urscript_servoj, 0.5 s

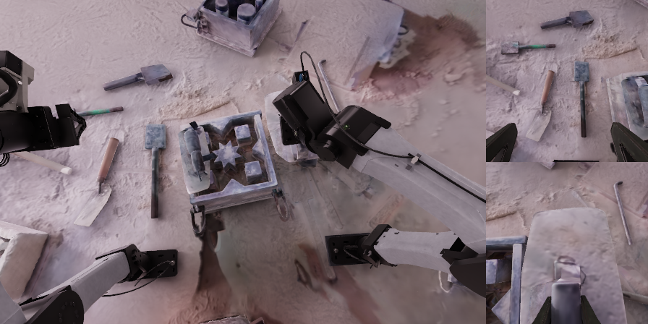R joints 41 87 73 -50 22 31, 316 -122 214, 56 -2 -83, 6 -100 6, 26. L joints 14 78 101 -84 6 10, 278 360 348, 49 1 -87, 3 -100 1, 92. Camera 60 26 773, 28 -2 -96, -7 -100 0
servoj([0.7136, 1.5203, 1.2818, -0.8655, 0.3911, 0.5365]) # right
rq_move(184) # right
servoj([0.2415, 1.3530, 1.7545, -1.4663, 0.1119, 0.1811]) # left
rq_move(0) # left

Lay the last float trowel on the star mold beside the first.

servoj([0.9362, 1.5839, 1.4205, -0.9244, 0.5264, 0.7246]) # right
rq_move(255) # right
